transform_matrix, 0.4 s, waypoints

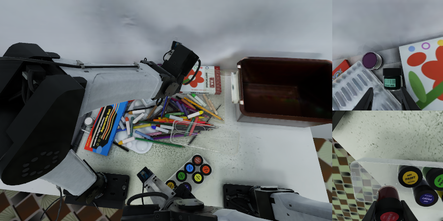R -26 8 66, -1 14 -99, 74 -67 -10, 33. L 383 56 54, 64 14 -75, -11 -96 -27, 39. Camera 50 2 557, 36 8 -93, 8 -100 -5
right matrix: 0.675 0.738 -0.012 -0.026 0.732 -0.667 0.139 0.008 0.094 -0.103 -0.990 0.066; gripper: 0.033
left matrix: 0.759 -0.112 0.642 0.383 -0.259 -0.956 0.140 0.056 0.598 -0.272 -0.754 0.054; gripper: 0.039

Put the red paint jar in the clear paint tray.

right matrix: 0.676 0.737 -0.001 -0.025 0.737 -0.675 0.018 0.008 0.013 -0.013 -1.000 0.038; gripper: 0.023
left matrix: 0.763 -0.125 0.634 0.381 -0.272 -0.952 0.140 0.055 0.586 -0.280 -0.760 0.048; gripper: 0.038
